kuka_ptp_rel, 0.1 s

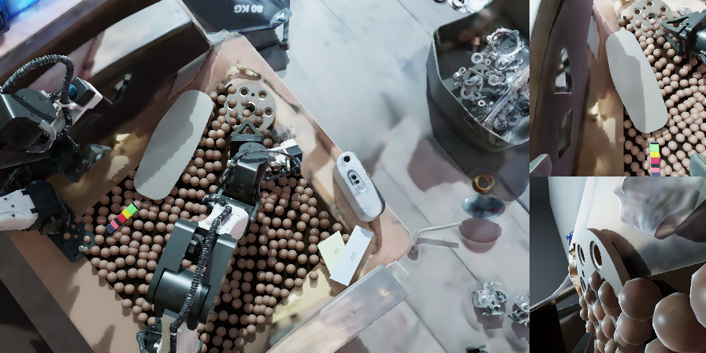R joints 25 118 50 35 -17 79, 422 55 23, 60 61 -52, -36 -37 -86, 32. L joints -13 49 74 -81 -8 -11, 178 179 277, 56 0 -83, 0 -100 0, 93. Camera 214 -218 1123, 15 16 -98, 72 -69 0

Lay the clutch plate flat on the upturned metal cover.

R: PTP_REL {A1 0.03, A2 0.45, A3 0.77, A4 -0.78, A5 -0.02, A6 0.04}
R: GRIP(0.0)
L: GRIP(94.0)
